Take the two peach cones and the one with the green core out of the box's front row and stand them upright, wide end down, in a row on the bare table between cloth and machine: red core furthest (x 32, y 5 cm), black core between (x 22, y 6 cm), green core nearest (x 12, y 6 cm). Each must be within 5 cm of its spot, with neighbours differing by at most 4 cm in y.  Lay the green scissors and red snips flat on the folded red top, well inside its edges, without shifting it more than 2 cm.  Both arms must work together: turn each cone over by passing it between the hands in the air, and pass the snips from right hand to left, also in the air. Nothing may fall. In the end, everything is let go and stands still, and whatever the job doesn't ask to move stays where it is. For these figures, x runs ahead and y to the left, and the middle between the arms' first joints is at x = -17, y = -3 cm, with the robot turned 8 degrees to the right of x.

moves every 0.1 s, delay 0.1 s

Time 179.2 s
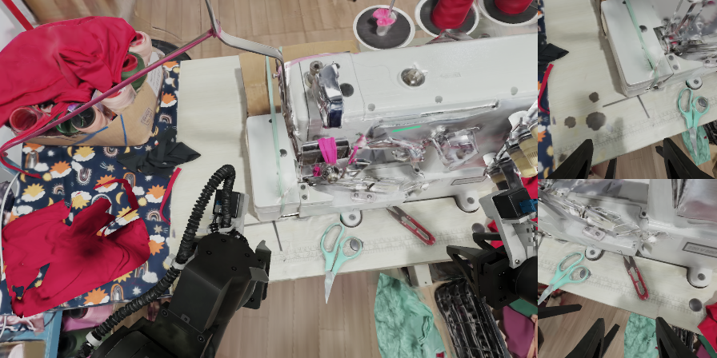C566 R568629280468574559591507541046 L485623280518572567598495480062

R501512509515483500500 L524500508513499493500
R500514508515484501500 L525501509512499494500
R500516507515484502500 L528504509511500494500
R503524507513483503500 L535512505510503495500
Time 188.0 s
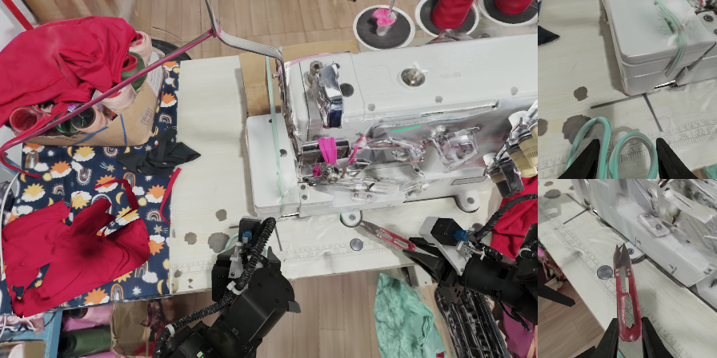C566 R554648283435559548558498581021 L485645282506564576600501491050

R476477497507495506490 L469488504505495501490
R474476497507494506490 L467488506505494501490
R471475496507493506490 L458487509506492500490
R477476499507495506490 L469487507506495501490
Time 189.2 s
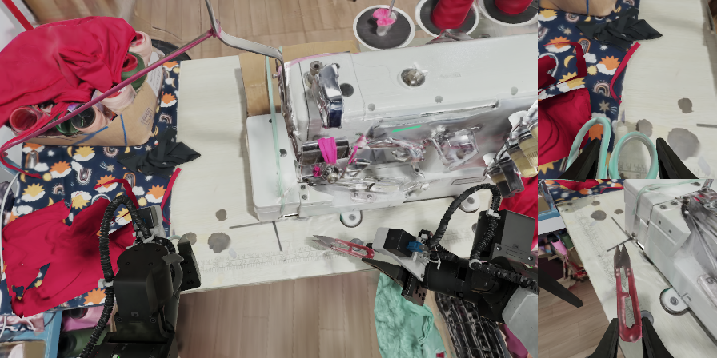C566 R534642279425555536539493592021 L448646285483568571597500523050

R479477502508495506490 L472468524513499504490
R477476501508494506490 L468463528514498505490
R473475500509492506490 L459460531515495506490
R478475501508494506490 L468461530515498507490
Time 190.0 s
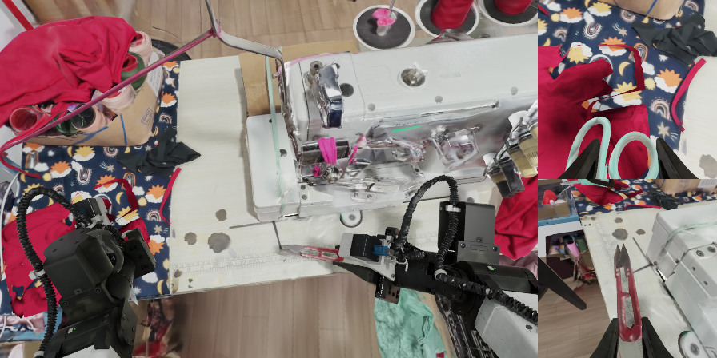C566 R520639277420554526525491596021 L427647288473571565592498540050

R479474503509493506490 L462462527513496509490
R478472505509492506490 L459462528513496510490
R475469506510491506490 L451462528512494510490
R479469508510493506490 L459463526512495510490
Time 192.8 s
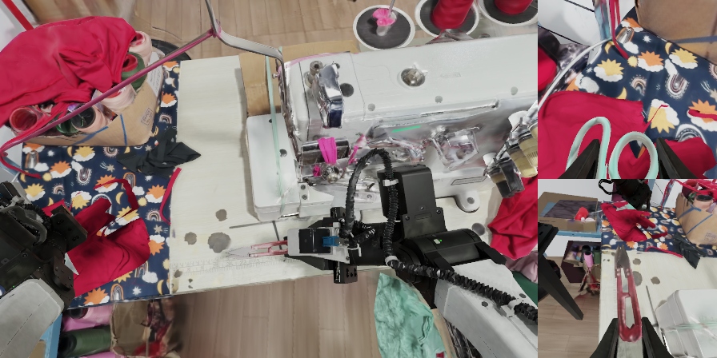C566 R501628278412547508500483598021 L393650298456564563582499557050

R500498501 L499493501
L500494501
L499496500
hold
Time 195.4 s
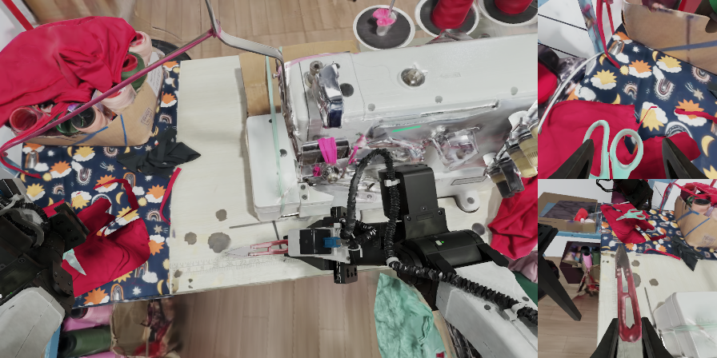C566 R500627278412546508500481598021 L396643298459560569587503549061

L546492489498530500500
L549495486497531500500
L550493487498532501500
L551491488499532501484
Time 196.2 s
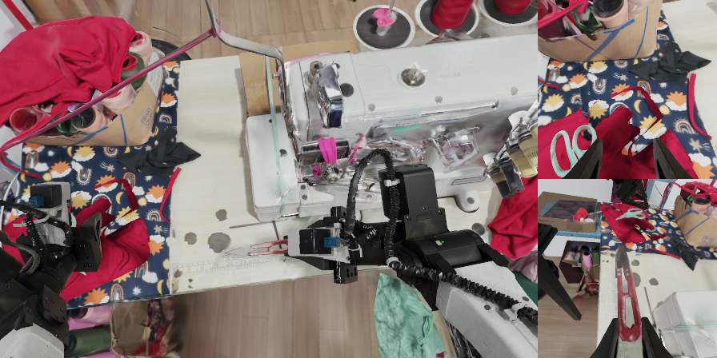C566 R500627278412546509500481598021 L417636294495558581599512498045

L552490484500532500500
L551486485500532500500
L550482486501532500500
L550479487502532501500
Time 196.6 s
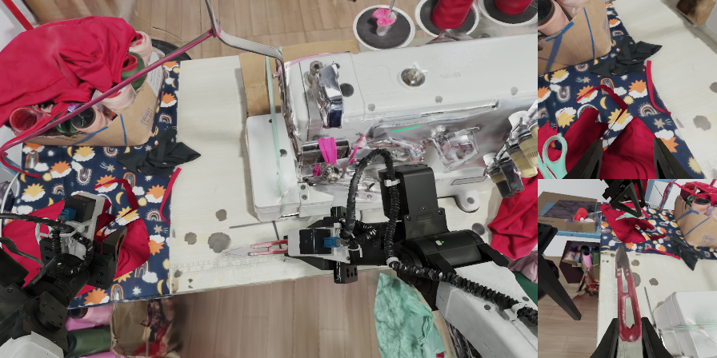C566 R500627278412546509500481598021 L428637290515561578595514471045

L552479486502532500500
L554479485502532499500
L553479484501531499500
L552479483501531498500
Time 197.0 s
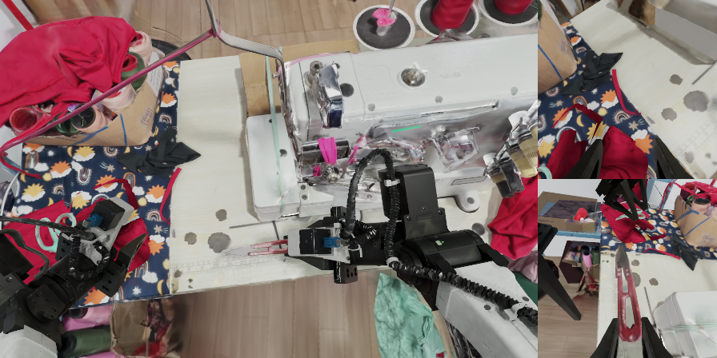C566 R500627278412546509500481598021 L439634288533562571582518446045

L552479482500531498500
L551480481499530497500
L551482480498530496500
L551484479497529495500
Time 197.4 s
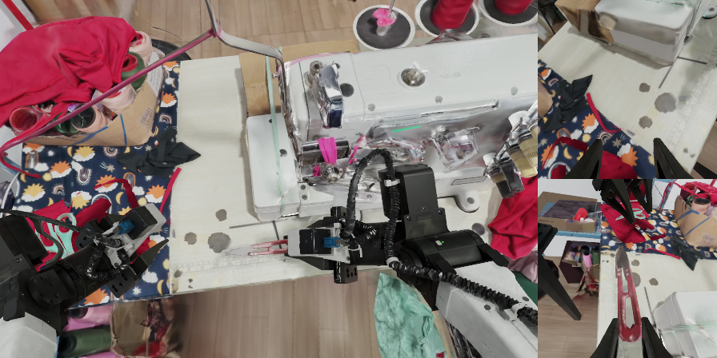C566 R500627278412546509500481598021 L451630286548564560561524425045

L550483478496528495500
L549482478496528495500
L547481478495527495500
L535485480495519495500
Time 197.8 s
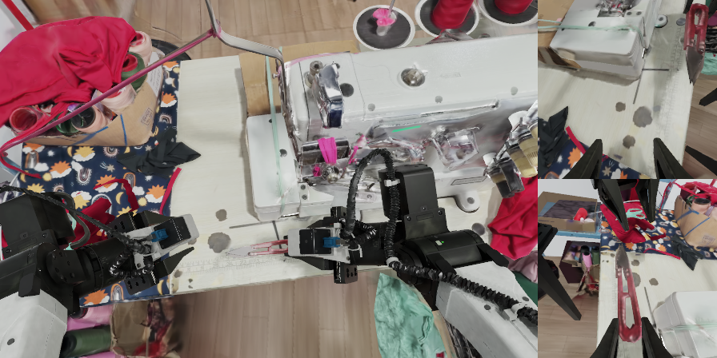C566 R500627278412546509500481598021 L463627284561566544536526410045

L531486479494517495500
L528486480494515495500
L529486481494515495500
L525487482493512496500
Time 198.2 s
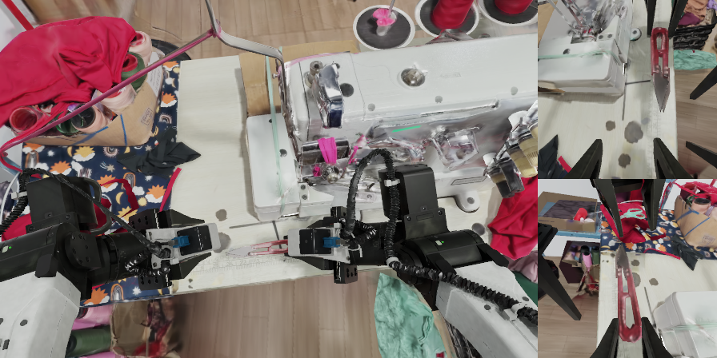C566 R500627278412546509500481598021 L471625282567567532519526405045

L521488482493510496500
L518488484493508496500
L516489484493507496500
L516489484492507496500
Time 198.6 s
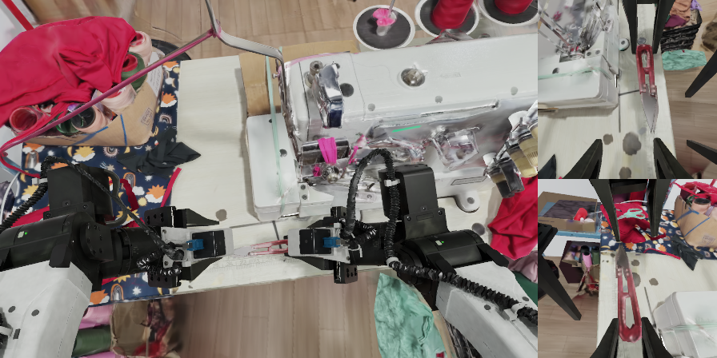C566 R500627278412546509500481598021 L476624281570567525509527404045

L516489484492507496500
L515489485492507496500
L512490485492505496500
L509491485492503497500
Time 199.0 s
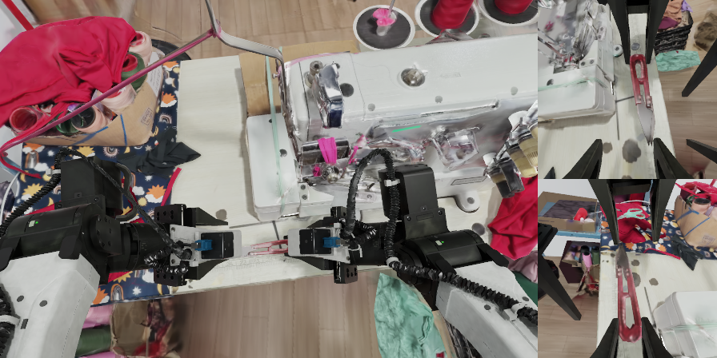C566 R500627278412546509500481598021 L479624280571567521503526404045

L507491485493502497500
L507491485493501496500
L507490486493501496500
L507490486493501496500
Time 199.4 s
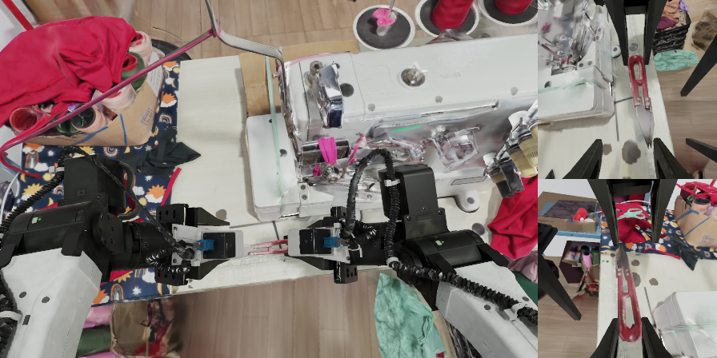C566 R500627278412546509500481598021 L479624280571568519502526403045

L506491486493501496500
L506493487494501496500
L505495489495500497500
L504496492496500497500
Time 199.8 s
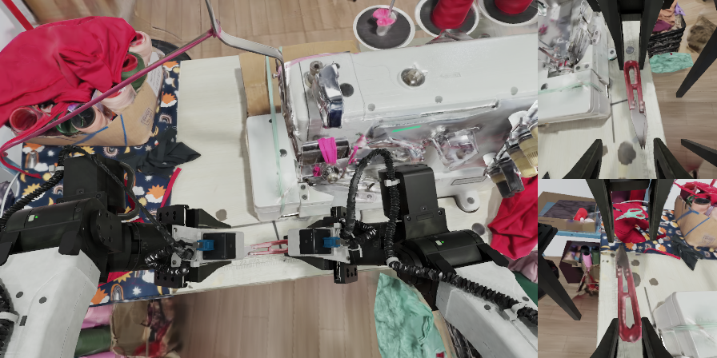C566 R500627278412546509500481598021 L480622278572567516502522402045

L503496495
L502497498
L501498500
hold
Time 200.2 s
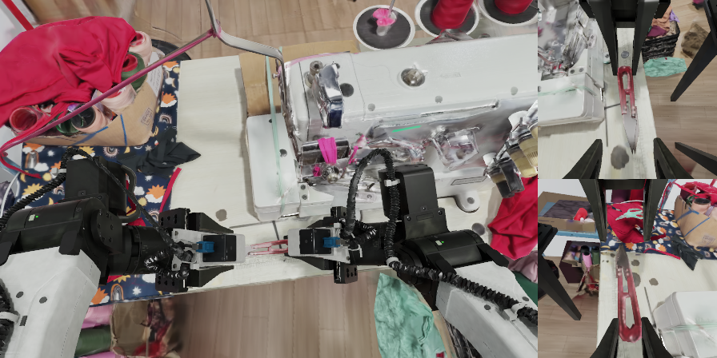C566 R500627278412546509500481598021 L481622277574566514502519402045

hold
hold
L503503506502495500500
L507506512503490499500
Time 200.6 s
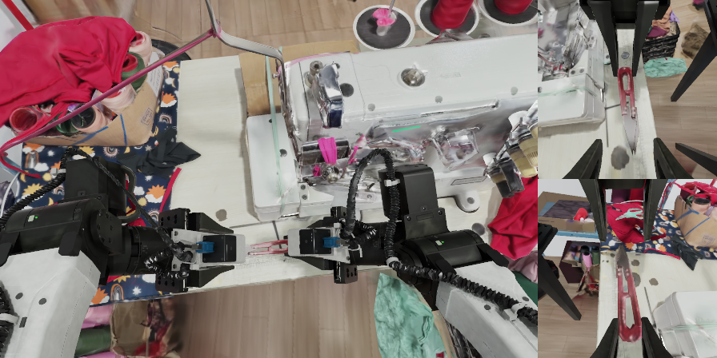C566 R500627278412546509500481598021 L481621277574566514502519402045

L511511510503489499500
L511516506501490498500
L509516506500491498500
L506515507501492499500
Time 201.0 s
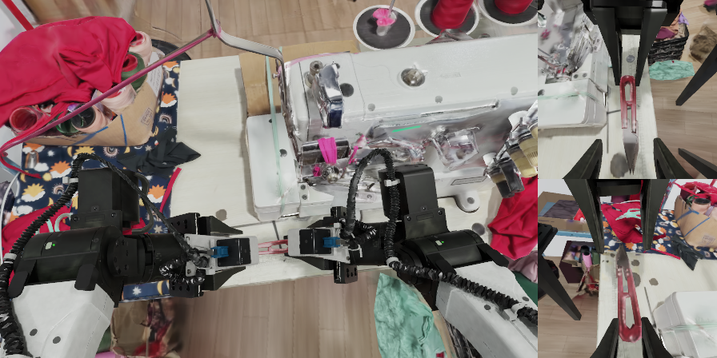C566 R500627278412546509500481598021 L485622276573565521509521403045

L505513507501493499500
L504512507502494500500
L503512505501495501500
L503513503501496501500
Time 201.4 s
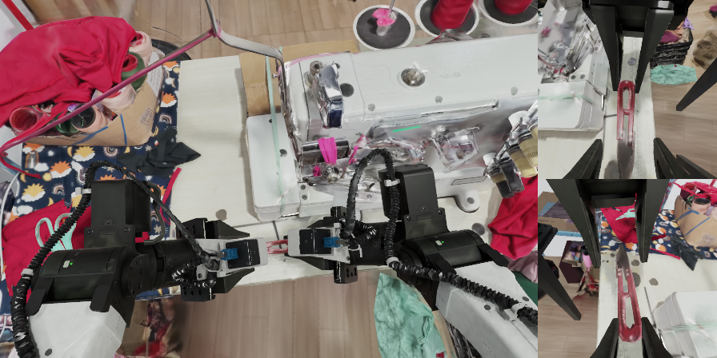C566 R500627278412546509500481598021 L488624276574563523513520403045

L502513503501496501500
L499513504501497502500
L497511505502497502500
L496510506502497503460
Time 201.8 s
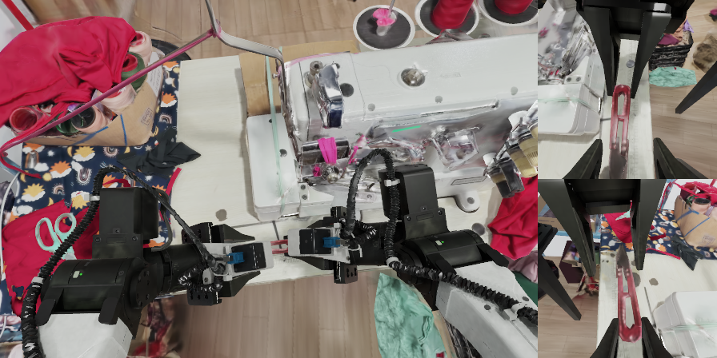C566 R500627278412546509500481598021 L489625275574562524515519403045

L496510505501497503460
L497510505501498503476
L497510501499498502484
L497510501499498502484
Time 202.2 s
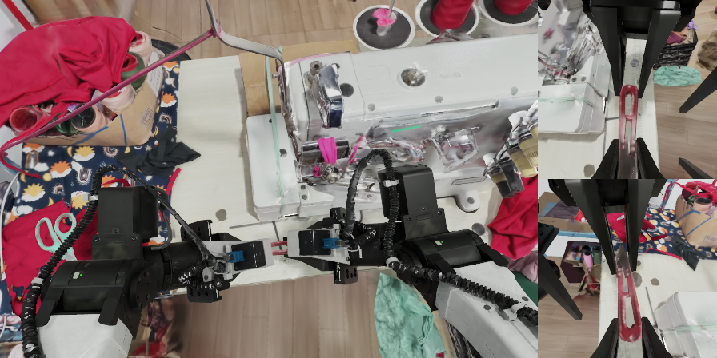C566 R500627278412547508499481598021 L489625276574562526515522404016

L497509500498498502484
L497508500498498502490
L497508500498498503490
R500498500 L497507500498498503490
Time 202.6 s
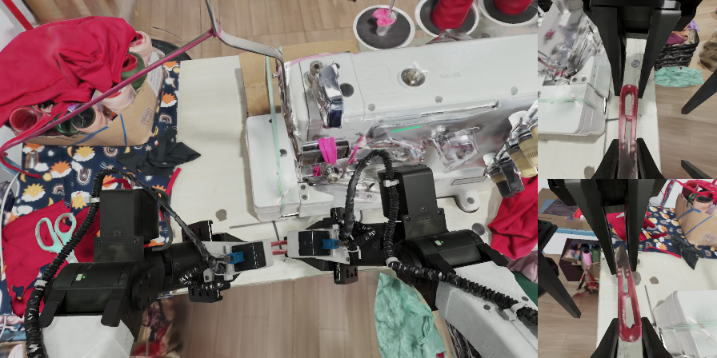C566 R501628278412548509499480598021 L489626277574561527516523404016

R499497500 L497506500498498503490
R499497500 L497505500498499502490
R499497499 L497505499
R499497500 L497504499
R499497499 L497504499
R499497499 L498504499
R499497499 L498504499
R499497499 L498504499
R499497499 L498504499
R499497499 L498504499
R498497499 L498504499
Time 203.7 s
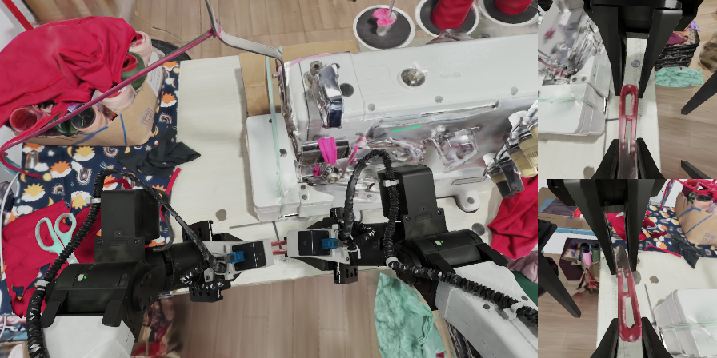C566 R501628278413548509499481598021 L489626277574561527516523404016

R498497499 L498504499
R499497499 L498504499
R499498498500499501530 L499503497501503502490
R499498497500499501530 L500503494503506502490
R502496496501498501524 L487501498501502501490
R510500496502500496500 L478487505503499494490
R511502496502500494500 L479480510505498491490
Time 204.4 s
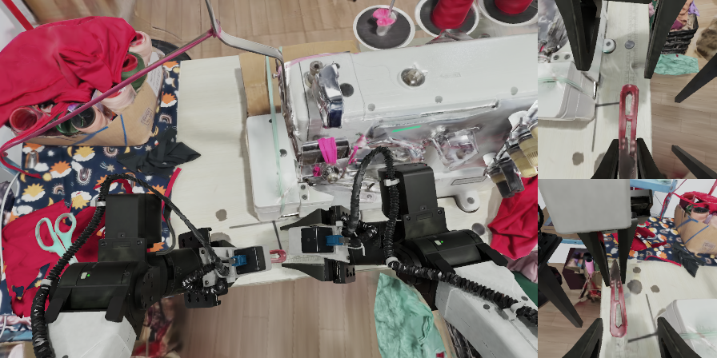C566 R499625277409541506499483598049 L484633275567570524517517403016

R515502496502501493500 L481476513509493490490
R517504495501502492500 L483473515513489489490
R516508494501502491500 L480474516514484488490
R513510494501501490500 L478476516514481488490
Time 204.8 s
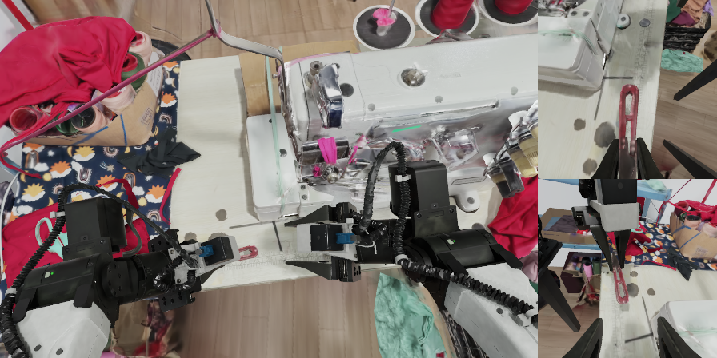C566 R501621278408539508501482598049 L473635275562572531533512406016

R510513495501500490500 L479476518515480488490
R509514496501500490500 L478475522516479489490
R509515496501501491500 L476475523517479489490
R509515497501501491500 L475474524518479490490
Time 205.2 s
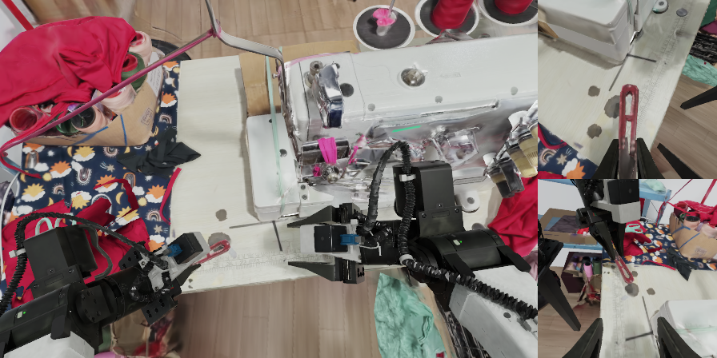C566 R501620277408539508500481598049 L463637275553571546558510419016

R509514497501501491500 L473474524518478492490
R508514498500501491500 L472473525518479493490
R506512499500501492500 L470472525518478494490
R504508500501501494500 L467473525518478496490
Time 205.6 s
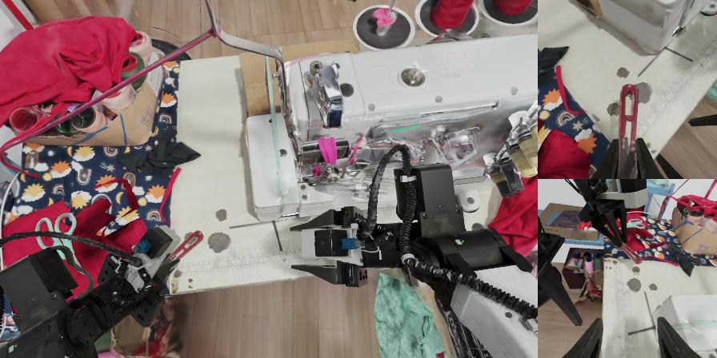C566 R503622276410542507499482598049 L453639277540568561579507439016

R503505501501501496500 L466474524517478497490
R501502501 L465473524518478498490
L464472524518478499490
L463471524518478500490
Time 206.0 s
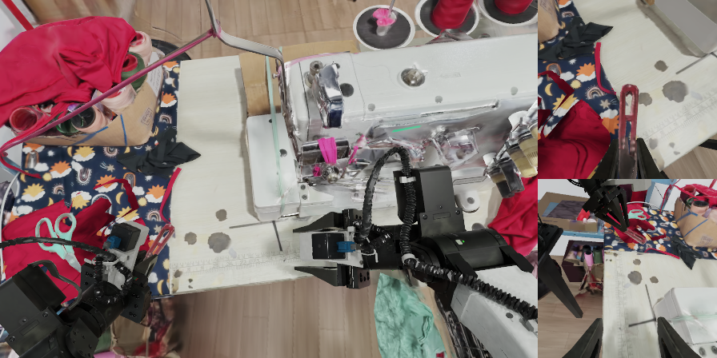C566 R504624276412547508499481598049 L443642278523568570594504466016

L462469524518478501490
R499498500 L461469524518478502490
L460469524517478503490
L459468524517478503490
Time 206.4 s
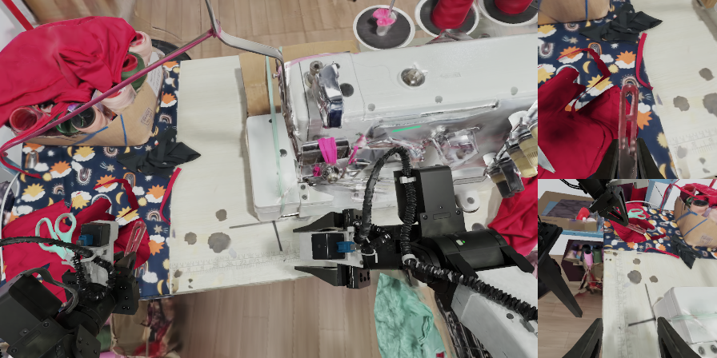C566 R504624276412547509499481598049 L432644279503568574600503494016

L459469524517478503490
L459472523516478503490
L459469524517479504490
L459465527518480506490
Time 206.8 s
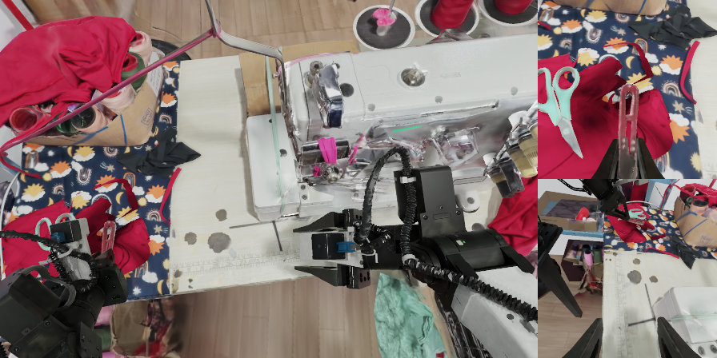C566 R504624276412547509499480598049 L421646280482568571597502523016

L463469530519484507490
L469474532519489507490
L479472531519496508490
L488473527517501507490
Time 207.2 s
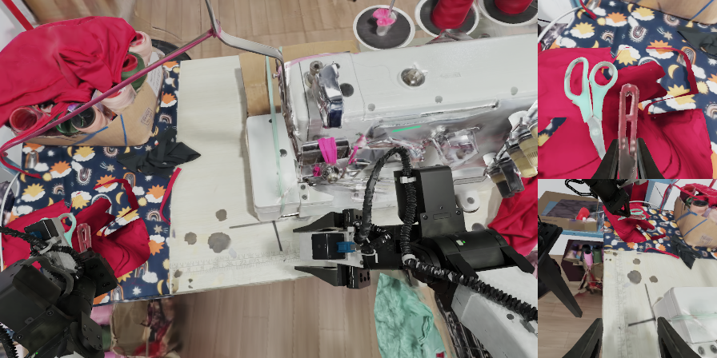C566 R504624276412547509499481598049 L412649281466568565589502545016

L494472526516505507490
L498476525515507506490
L500480524513508505490
L500479524513509505490
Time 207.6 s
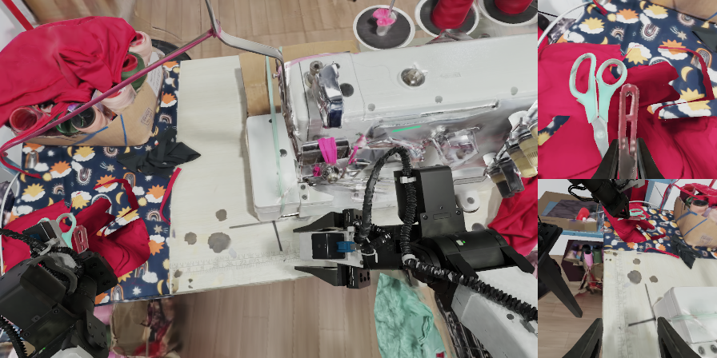C566 R504624276412547509499481598049 L410652281463567564587502549016

L500476525514509506490
L500477524513509506490
L501479523512509505490
L502481523512509504490
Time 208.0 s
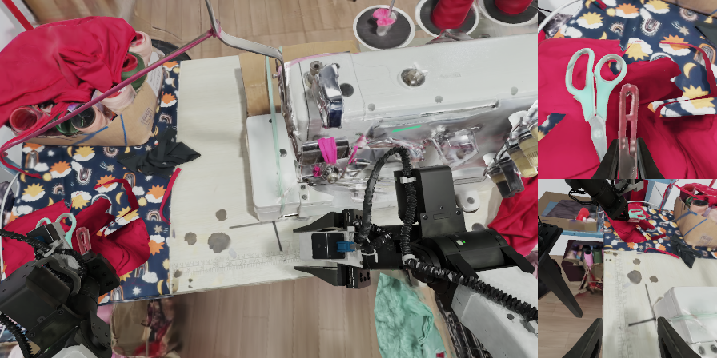C566 R504624276412547509500481598049 L410653281462567564587502550016

L503480522511509504490
L503480521511509504490
L504479521511509503490
L504479521511509503490
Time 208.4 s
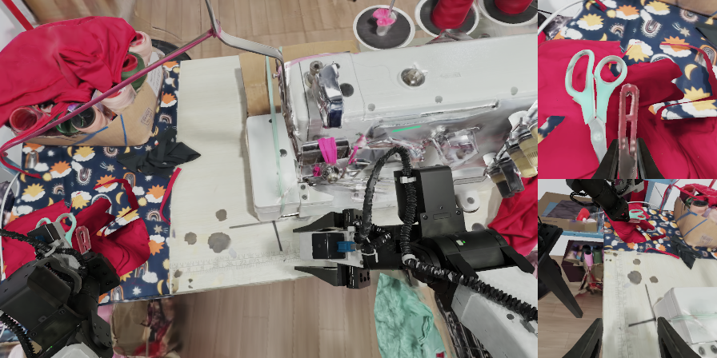C566 R504624276412547509499481598049 L410654281462566564587502550016

L504479521511509503490
L504479521511509503490
L503480520510509503490
L503480519510508503490
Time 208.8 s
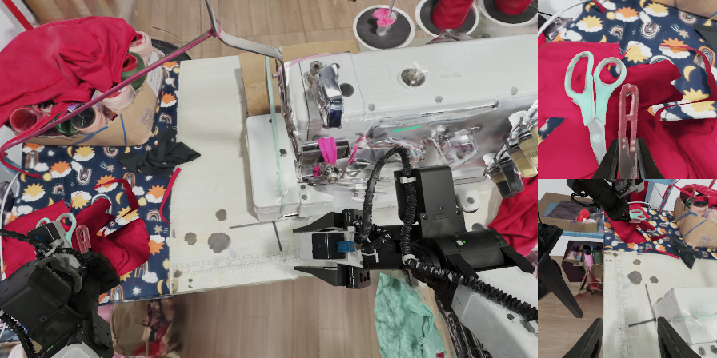C566 R504624276412547509499481598049 L410653282462565565587502549016

L502482516509507503490
L501485513507506502490
L500489509504504502490
L499492505502502502490
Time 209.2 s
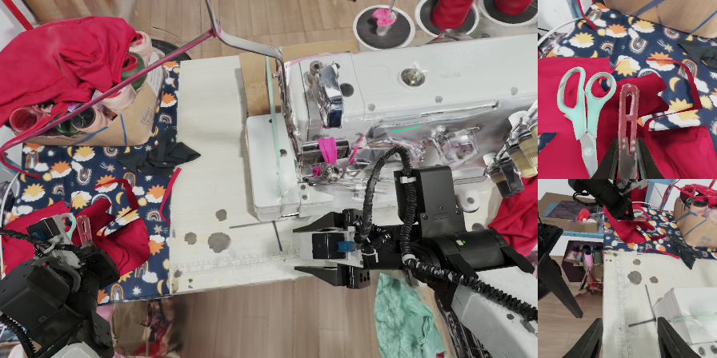C566 R504624276412547509499481598049 L411650285465561572590499544016

L497494503
L497495503
L497495502
L498497501
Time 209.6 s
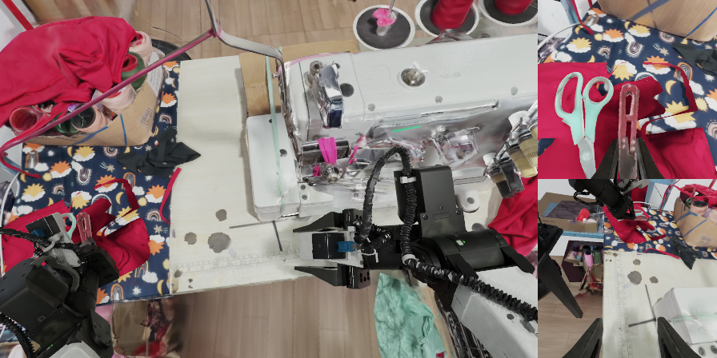C566 R504624276412547509499481598049 L411649286466559573590499543016

hold
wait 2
L498503501501500501490
L497507502502500502490
L498514500501500501490
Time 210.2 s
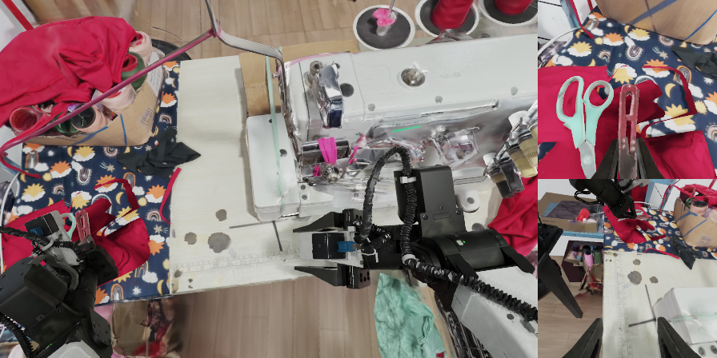C566 R504624276412547509499481598049 L410648287465558574590500543016

L502522496498500498490
L504519493498499498490
L505516492498499498490
L505513492498499498519
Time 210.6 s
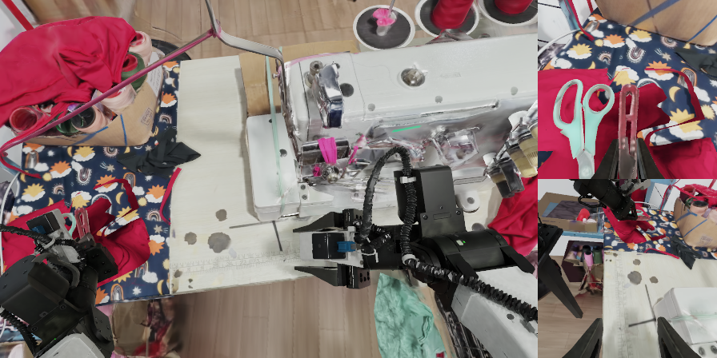C566 R504624276412547509499481598049 L409650288465557574590501543016

L505513492497499497519
L506515491497499497515
L506515491497499497500
L505514492497499497500
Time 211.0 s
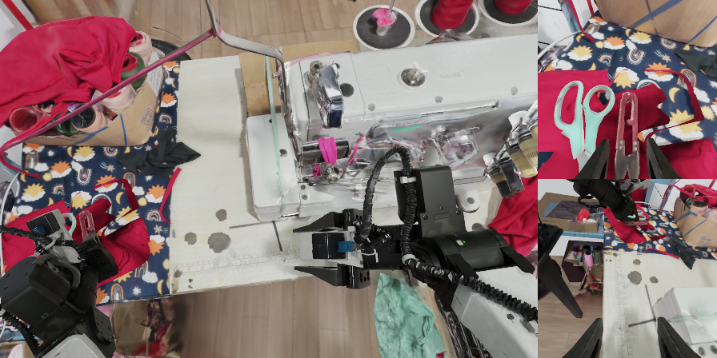C566 R504624276412547509499481598049 L409651288464556575590501543034

L503509495498499498500
L501500497498499498500
L502496496498499498500
L503489496497500498500
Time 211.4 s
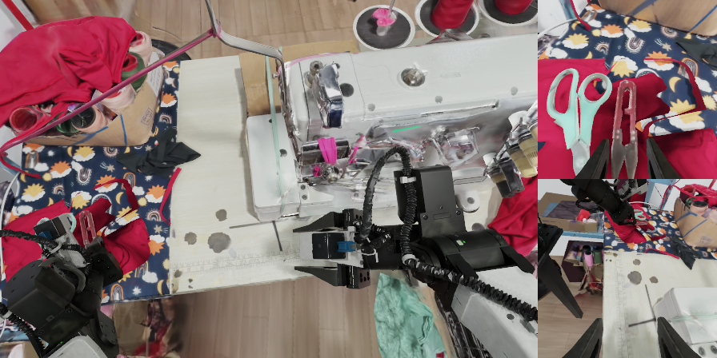C566 R504624276412547509499481598049 L411654286466559573590500543034

L503480497497501498500
L499465504497503498500
L495454511497505499500
L491445518495508498525
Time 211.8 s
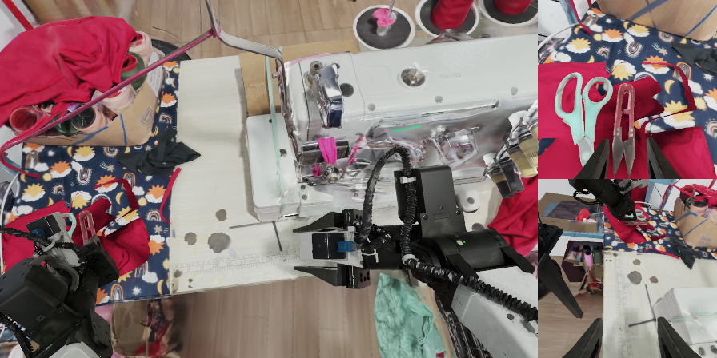C566 R504624276412547509499481598049 L411647287466560573591500542034

L491444521492510496525
L491445523490511495513
L491450522488511493500
L493459521486511492500
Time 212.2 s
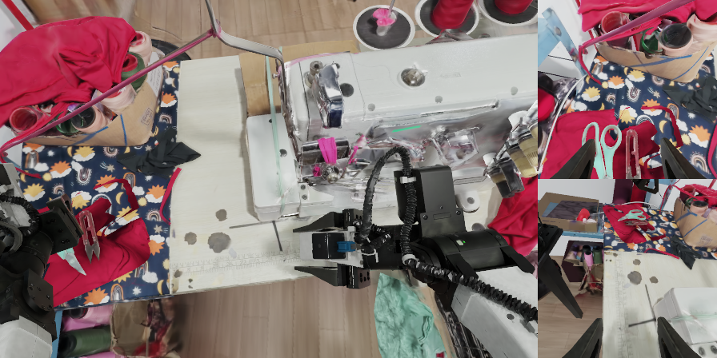C566 R504624276412547509499481598049 L404624298469559575593504535058

L495461521485511491500
L496462527485510491500
L498463532485510492500
L506477533486510492500
